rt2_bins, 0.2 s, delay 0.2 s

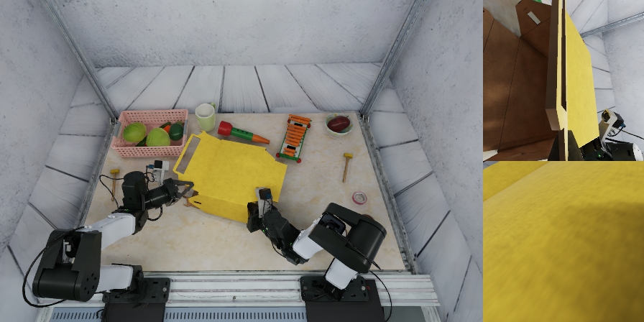R 258 -50 71, 78 52 -36, 43 -85 -30, 0. L 302 148 142, 51 -81 -28, -14 -40 91, 2. Camera -140 -36 950, 55 1 -83, 0 -100 -2

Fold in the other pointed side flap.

0 129 127 123 129 129 127 255 128 127 127 129 129 130 255
